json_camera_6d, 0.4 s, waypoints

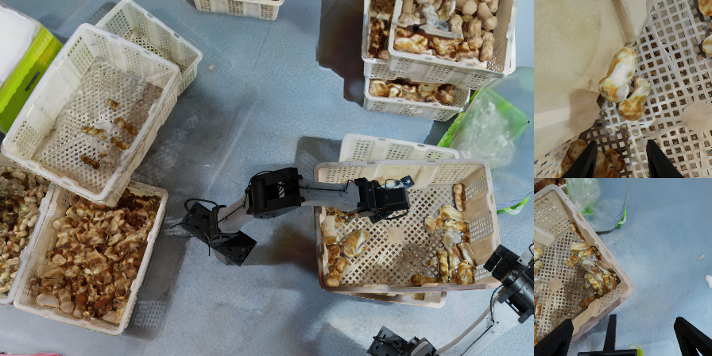R 575 207 1534, 27 -10 96, 81 56 -17, 94. L 308 60 1843, 30 -4 95, 48 87 -12, 46. Camera 2209, 0 -29 -96
{"right": {"position": [0.575, 0.207, 1.534], "rotation": [0.514, -0.825, -0.235, 0.813, 0.556, -0.173], "gripper": 0.094}, "left": {"position": [0.308, 0.060, 1.843], "rotation": [0.822, -0.497, -0.277, 0.484, 0.867, -0.117], "gripper": 0.046}}

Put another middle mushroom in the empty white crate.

{"right": {"position": [0.575, 0.206, 1.534], "rotation": [0.514, -0.825, -0.235, 0.813, 0.556, -0.173], "gripper": 0.095}, "left": {"position": [0.315, 0.073, 1.866], "rotation": [0.836, -0.469, -0.286, 0.448, 0.883, -0.138], "gripper": 0.047}}
